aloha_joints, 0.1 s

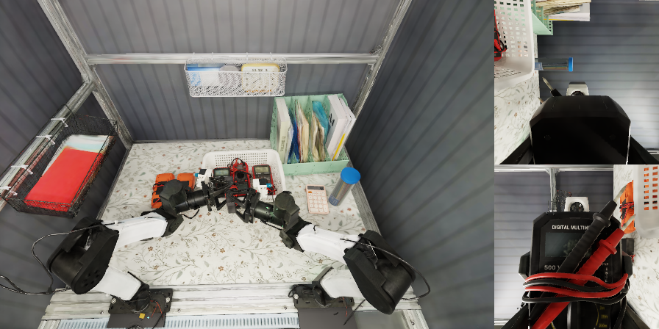R joints 37 76 27 49 -30 91, 254 -7 225, 39 92 -1, -2 0 -100, 66. L joints -30 88 36 51 43 -89, 295 2 223, 29 -96 0, 1 0 100, 66. Camera -119 -49 873, 63 -1 -78, -3 -100 0
[-0.517, 1.541, 0.630, 0.889, 0.755, -1.555, 0.76, 0.638, 1.328, 0.463, 0.856, -0.521, 1.581, 0.76]

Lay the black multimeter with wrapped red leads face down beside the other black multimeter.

[-0.517, 1.541, 0.630, 0.888, 0.755, -1.555, 0.30, 0.638, 1.328, 0.464, 0.856, -0.522, 1.581, 1.00]
